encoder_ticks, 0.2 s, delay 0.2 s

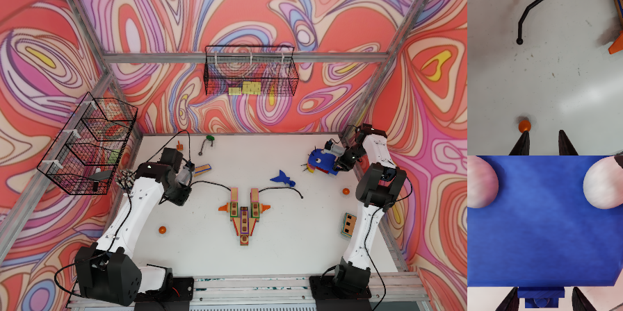R joints -19 140 130 -74 -14 -73, 485 -429 62, 16 20 -97, 82 -58 2, 47. L joints -11 77 70 -69 0 16, 267 255 175, 24 -5 -97, -43 -90 -6, 27. Camera -116 69 891, 63 -1 -78, -1 -100 0
1828,3647,3523,1211,1892,1215,47,1928,2923,2849,1262,2048,2229,27

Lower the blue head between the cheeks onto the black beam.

1833,3649,3488,1246,1885,1227,47,1928,2923,2849,1262,2048,2229,27
